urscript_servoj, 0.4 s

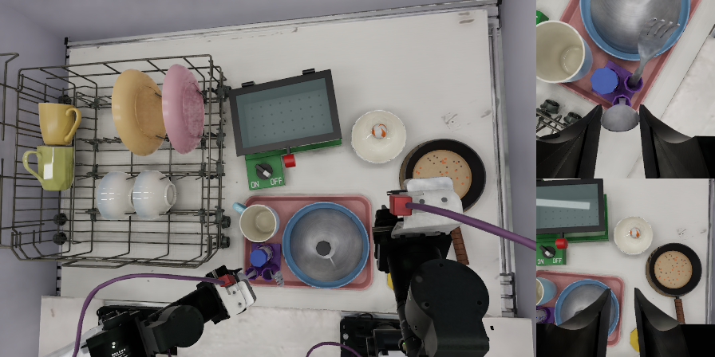R joints 3 65 89 -60 -2 -1, 284 -283 359, 81 8 -58, 9 -100 -1, 23. L joints -68 74 54 -24 -5 -6, 142 -16 171, 35 -64 -69, -87 -49 2, 35. Camera 288 -206 876, 8 19 -98, 0 -98 -19
servoj([0.0604, 1.1271, 1.5485, -1.0393, -0.0315, -0.0171]) # right
rq_move(190) # right
servoj([-1.1879, 1.2840, 0.9407, -0.4116, -0.0838, -0.0991]) # left
rq_move(154) # left

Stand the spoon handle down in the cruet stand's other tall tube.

servoj([-1.1861, 1.2934, 0.9392, -0.4079, -0.0848, -0.0956]) # left
rq_move(60) # left
